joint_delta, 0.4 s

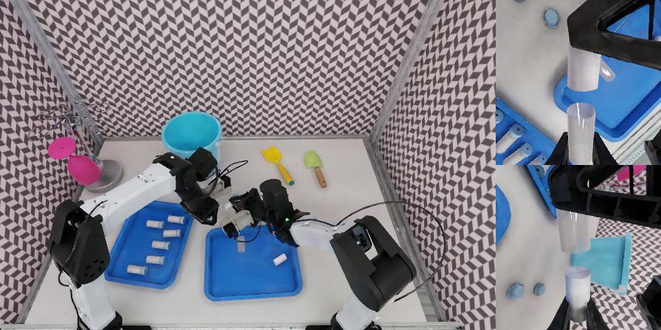R joints 33 94 45 24 -20 -95, 349 -9 131, 51 75 -42, 31 29 91, 16. L joints -34 106 92 -68 14 6, 288 57 132, -5 -27 -96, -66 -71 24, 22. Camera -124 -63 881, 64 1 -77, 0 -100 -1

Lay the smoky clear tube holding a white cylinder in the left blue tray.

R506506497506495489498 L500500500500500500495
